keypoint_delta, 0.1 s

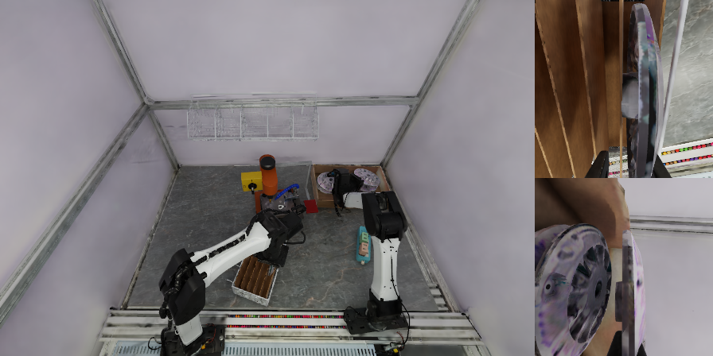R 435 797 678, 78 25 58, 19 -97 15, 6. L -1 760 284, -2 100 2, 95 3 -32, 27. Camera 882, -1 75 66, 100 2 0

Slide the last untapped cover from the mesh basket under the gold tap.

R503519505500496501498507500 L504500504505499508514501506
